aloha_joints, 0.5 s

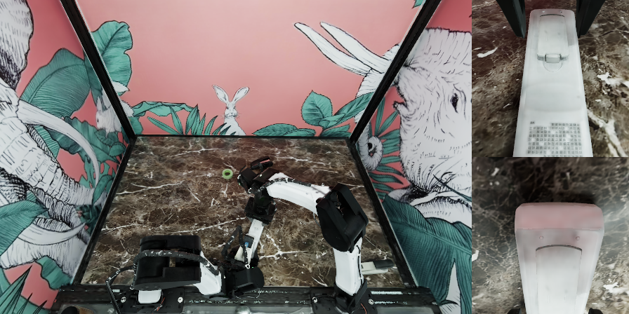R joints 43 116 85 -62 -5 65, 256 -43 50, -10 4 -99, -37 -93 0, 39. L joints -83 107 29 29 -50 -42, 162 -7 15, 80 -34 -50, -38 -93 2, 48. Camera -128 47 889, 64 0 -77, 1 -100 1
[-1.456, 1.863, 0.511, 0.503, -0.879, -0.726, 0.52, 0.748, 2.023, 1.491, -1.081, -0.086, 1.131, 0.42]

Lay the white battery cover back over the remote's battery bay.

[-1.456, 1.863, 0.511, 0.503, -0.879, -0.726, 0.36, 0.749, 1.981, 1.539, -1.166, -0.083, 1.133, 0.26]
